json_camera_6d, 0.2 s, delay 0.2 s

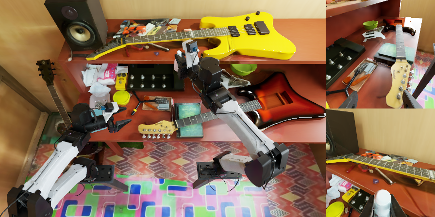R 63 -210 725, -49 -72 48, 87 -45 22, 20. L -164 28 811, 87 -25 42, 42 82 -39, 61. Camera 931, -1 -47 -88
{"right": {"position": [0.063, -0.210, 0.725], "rotation": [-0.057, -0.526, -0.848, 0.868, -0.446, 0.219], "gripper": 0.020}, "left": {"position": [-0.164, 0.028, 0.811], "rotation": [0.242, -0.517, -0.821, 0.424, 0.818, -0.389], "gripper": 0.061}}

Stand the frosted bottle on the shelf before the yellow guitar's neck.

{"right": {"position": [0.071, -0.269, 0.746], "rotation": [-0.076, -0.519, -0.852, 0.868, -0.455, 0.200], "gripper": 0.009}, "left": {"position": [-0.181, 0.027, 0.805], "rotation": [0.182, -0.543, -0.820, 0.459, 0.784, -0.418], "gripper": 0.062}}
